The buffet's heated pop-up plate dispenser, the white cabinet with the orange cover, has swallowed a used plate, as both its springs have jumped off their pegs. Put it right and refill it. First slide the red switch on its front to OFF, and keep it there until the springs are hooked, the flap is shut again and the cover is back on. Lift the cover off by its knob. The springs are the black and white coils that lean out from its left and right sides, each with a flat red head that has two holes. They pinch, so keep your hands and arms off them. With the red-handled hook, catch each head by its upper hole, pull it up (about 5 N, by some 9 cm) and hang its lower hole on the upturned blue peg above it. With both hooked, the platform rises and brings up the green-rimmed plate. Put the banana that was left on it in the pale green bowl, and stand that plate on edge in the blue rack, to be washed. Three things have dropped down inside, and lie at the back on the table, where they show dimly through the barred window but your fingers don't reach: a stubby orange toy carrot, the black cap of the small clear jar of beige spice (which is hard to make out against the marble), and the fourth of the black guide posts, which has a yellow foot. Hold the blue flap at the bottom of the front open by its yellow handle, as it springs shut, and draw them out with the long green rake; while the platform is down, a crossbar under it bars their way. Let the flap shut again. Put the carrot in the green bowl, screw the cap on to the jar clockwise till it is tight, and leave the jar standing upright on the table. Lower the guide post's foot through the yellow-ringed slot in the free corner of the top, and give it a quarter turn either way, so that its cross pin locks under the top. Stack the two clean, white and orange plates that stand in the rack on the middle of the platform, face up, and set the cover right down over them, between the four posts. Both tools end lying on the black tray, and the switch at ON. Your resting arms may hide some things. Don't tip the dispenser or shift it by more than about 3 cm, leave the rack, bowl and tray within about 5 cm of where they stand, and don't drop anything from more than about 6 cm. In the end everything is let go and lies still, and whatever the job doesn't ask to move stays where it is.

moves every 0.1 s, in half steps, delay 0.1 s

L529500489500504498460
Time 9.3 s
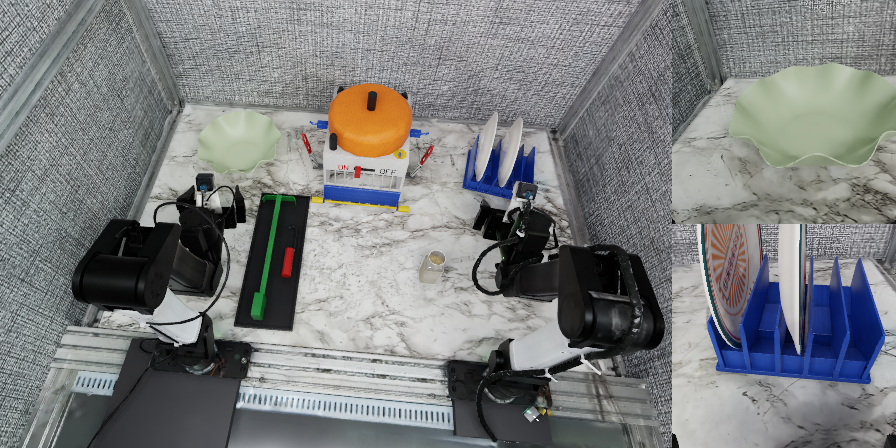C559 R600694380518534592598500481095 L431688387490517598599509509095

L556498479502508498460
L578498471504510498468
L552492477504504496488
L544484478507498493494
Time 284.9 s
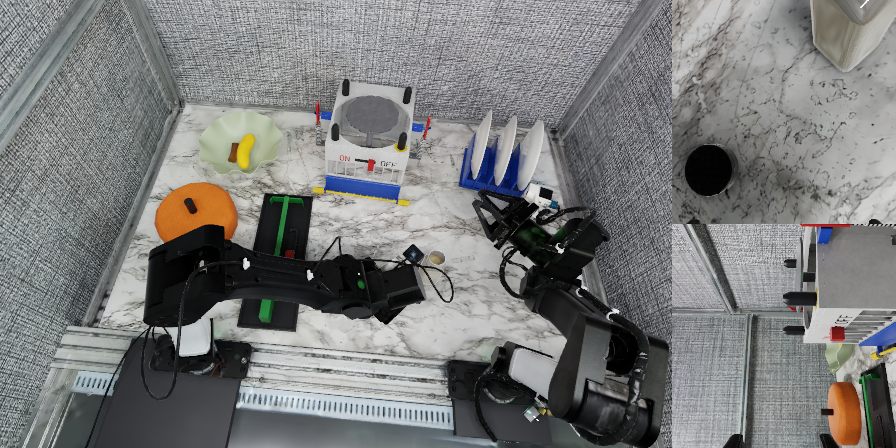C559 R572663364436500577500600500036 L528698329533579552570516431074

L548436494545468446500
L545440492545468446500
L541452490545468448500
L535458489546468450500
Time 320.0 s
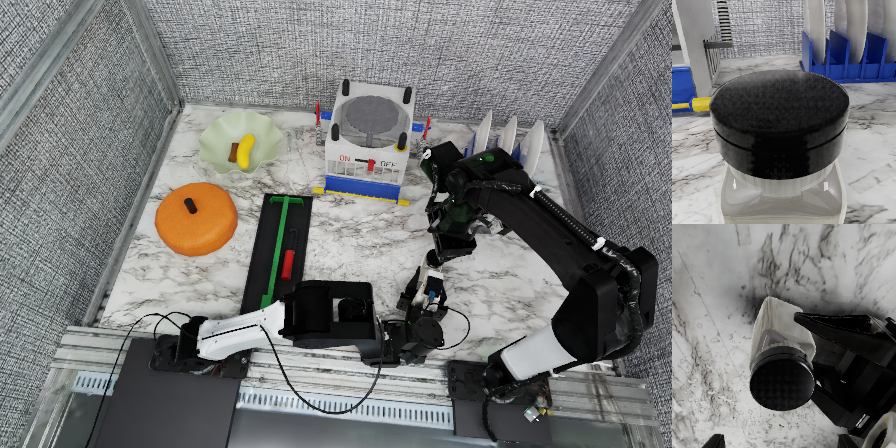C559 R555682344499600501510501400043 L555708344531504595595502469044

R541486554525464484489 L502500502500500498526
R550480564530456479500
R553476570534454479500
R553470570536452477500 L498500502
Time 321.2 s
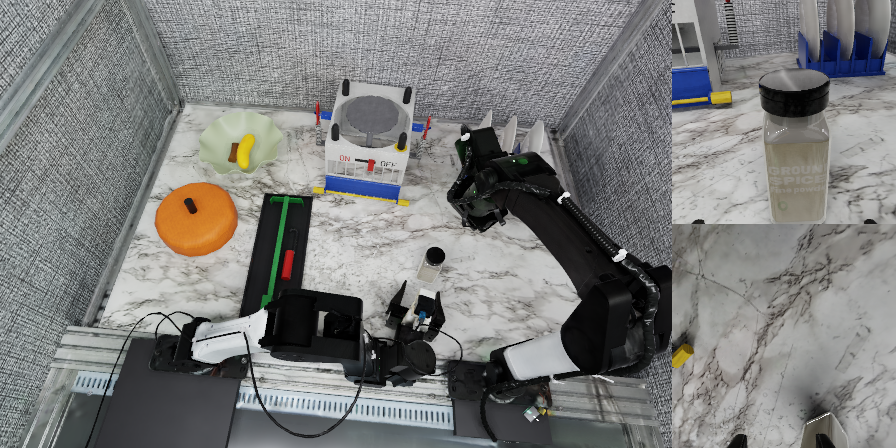C559 R571678364510593536564521426032 L545703332532506594595504468070

R528466546527476487500 L425466531495484494500
R526464548527474487500 L427462535495484492500
R525464550529472487500 L423460537493484495500
R529464552531470487500 L409454540494484497500
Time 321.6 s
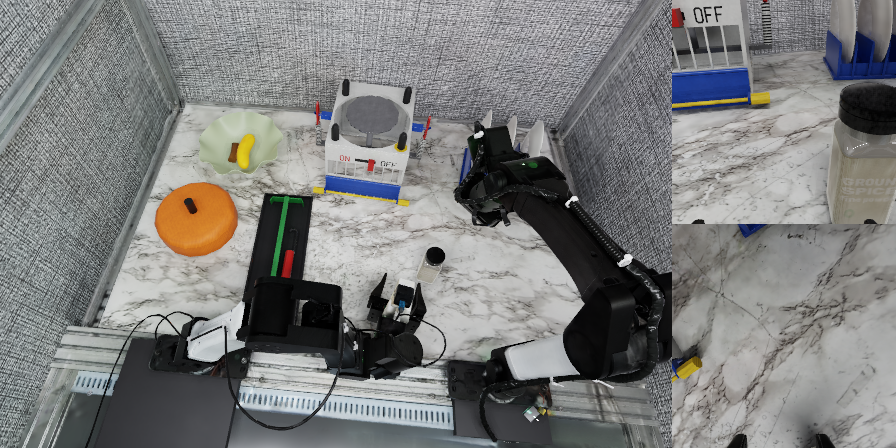C559 R575677369510589544573523435032 L534700336528509596596504472070

R522464544527476489500 L429456535495486492500
R518460547527474491500 L431460532493488495500
R519460551529472491500 L427464535494488499500
R523460552531468489500 L413460540492486499500
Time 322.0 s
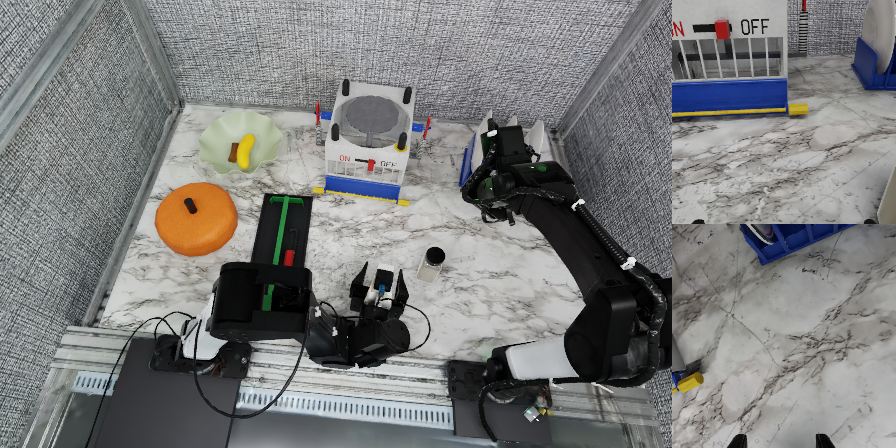C559 R579676374509586551580524445032 L524694341523512597597501477070

R516462545527474491500 L433462534494488497500
R514456547529472491500 L433466532494490499500
R517454551531470491500 L429470533494490503500
R523456552533468489500 L413466538492490503500
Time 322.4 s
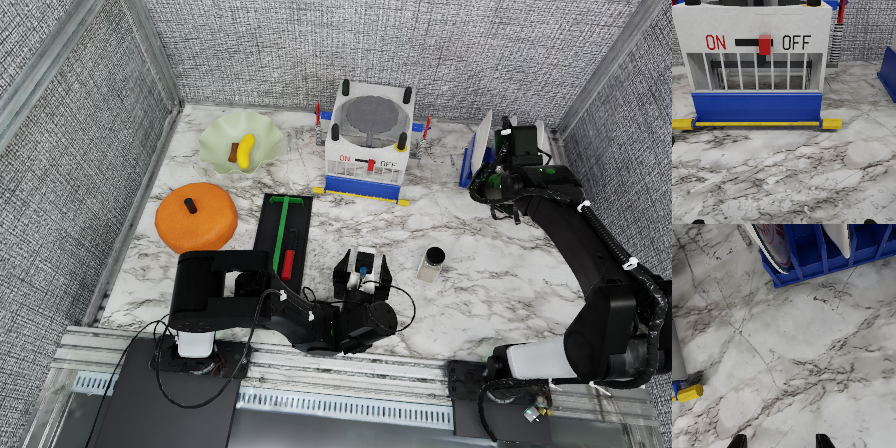C559 R582675378506582557587524456032 L515688346518514597598500482070

R516456545529474491500 L430468530494490501500
R514454547531472491500 L432468528494492501500
R515452551531470489500 L428474529492492503500
R521454554533468487500 L413470536492490505500
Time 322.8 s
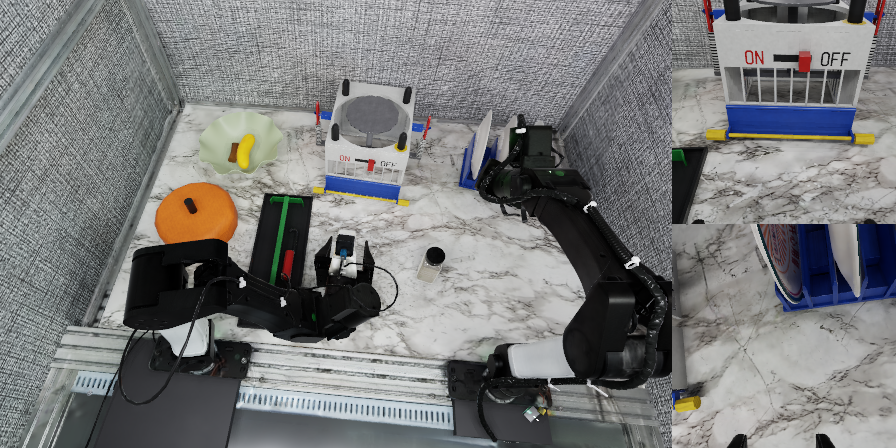C559 R585673382502577563592524468032 L505682350514517598599499486070

R516458547529472489500 L428472529494490501500
R515462549529470489500 L430474526494492503500
R517468551527468489500 L426482525493492507500
R521470554529466487500 L410478530491490507500
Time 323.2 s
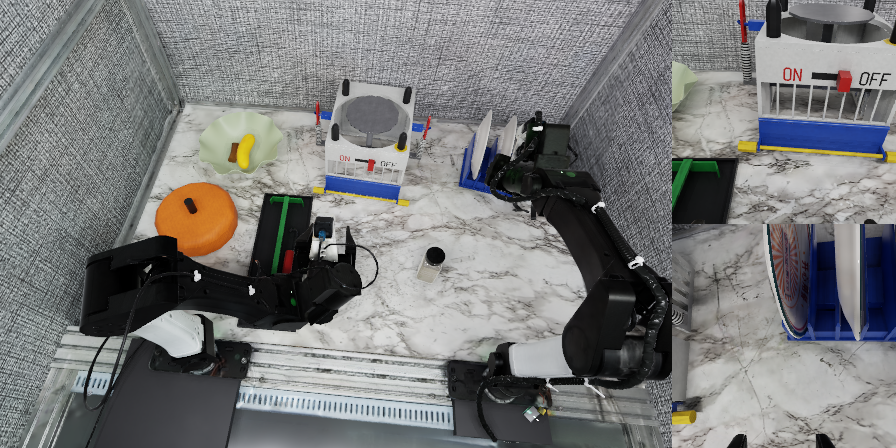C559 R589670387498571570596522481032 L495677355510520598600496491070

R514472547525472490500 L428480523493492507500
R505482560525476490500 L428484521493494509500
R499496574523480492500 L421492519491494511500
R500508590523482492500 L406490525491492511500
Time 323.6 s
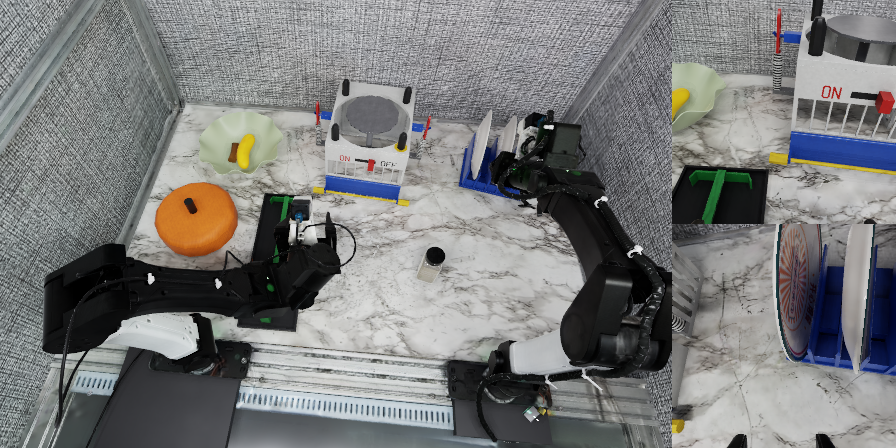C559 R591673392493569572598519491032 L485672360505523597600495496070

R503498576522486494500 L427490517493494509500
R503470558524490496500 L429496513491496509500
R504444544528492495500 L425506511489496511500
R503438538526494496500 L405502513489494509500
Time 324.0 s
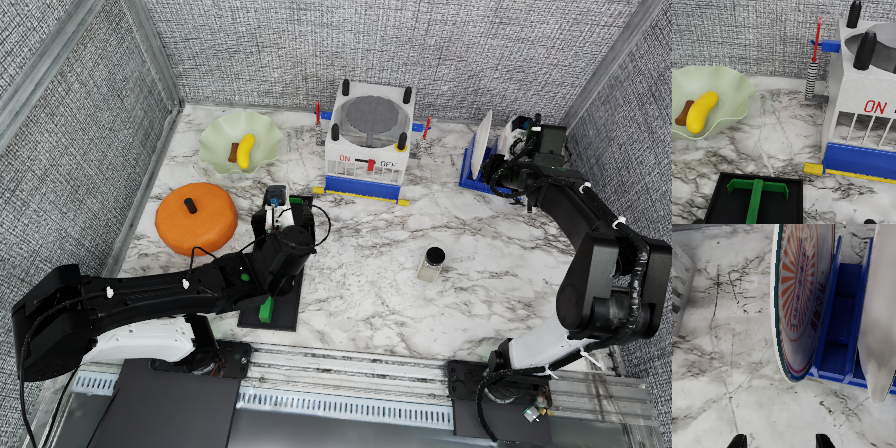C559 R590679397491569572598518495032 L473669364501526597600495501070

R505446532522496496500 L426502507493496509500
R505450530520496496500 L430512500491498509500
R505454528520496496500 L428524499489498511500
R504460524518496498500 L408528500487494509500
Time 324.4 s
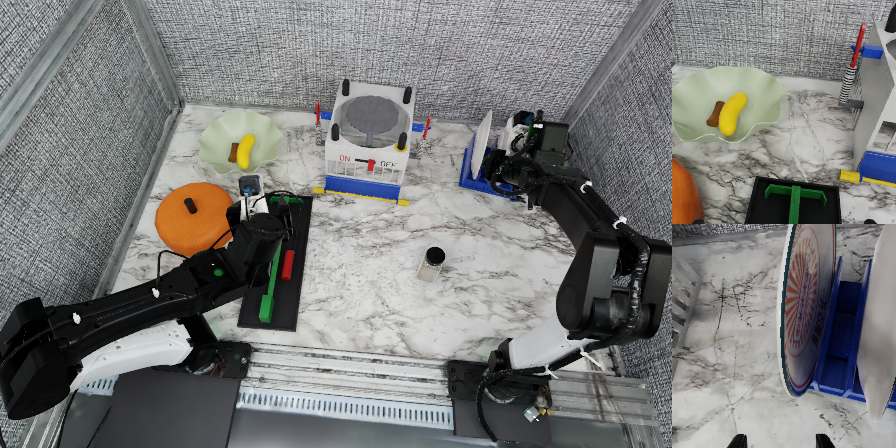C559 R590676400491566575598518497032 L461668366496529596600497505070

R503474516512498499500 L429518496490498505500
R503486508506498499500 L437526492490500505500
R502492502 L436538486489500507500
R502498500 L420546483487496507500
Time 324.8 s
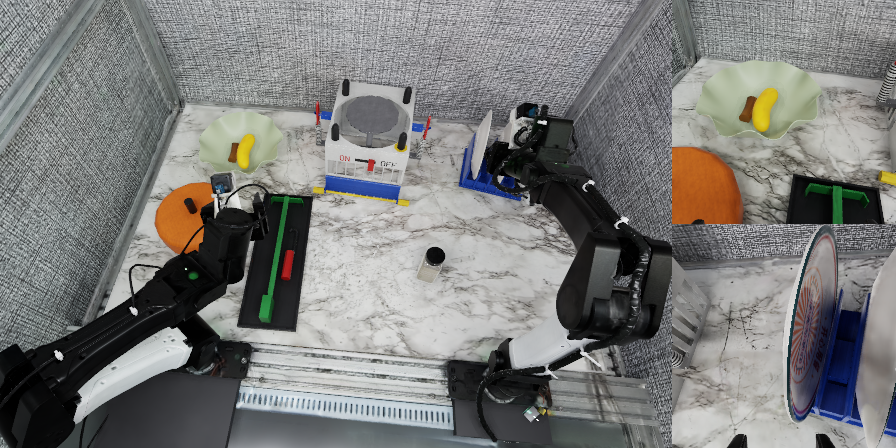C559 R591673402490562578599517499032 L449669366492531595599497510070

L440536485490498505500
L448538483490500505500
L448546479490502505500
L431558474488498505500
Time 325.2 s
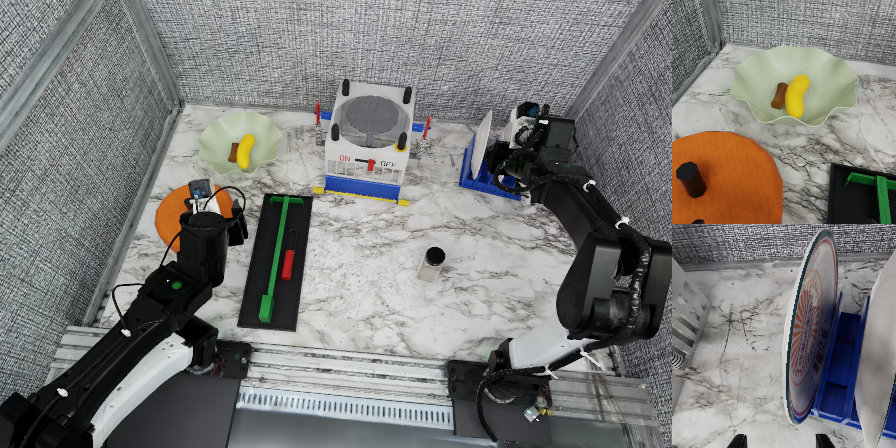C559 R591673402490561578599517499032 L437674364487535593599498514070

L450544478492500503500
L460546478492504503500
L462552475492504503500
L451556470492500503500
